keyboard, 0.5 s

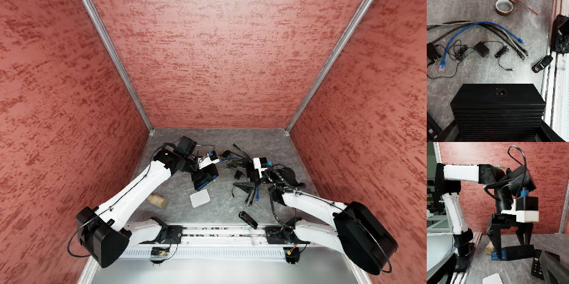R 96 502 247, -98 -19 2, 2 2 100, 92. L -17 576 282, 66 75 9, 27 -12 -95, 67. Camera 800, 1 77 64, 100 -1 0

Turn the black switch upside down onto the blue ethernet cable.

L> d20 r48 s13 i4 e4 l12 x15
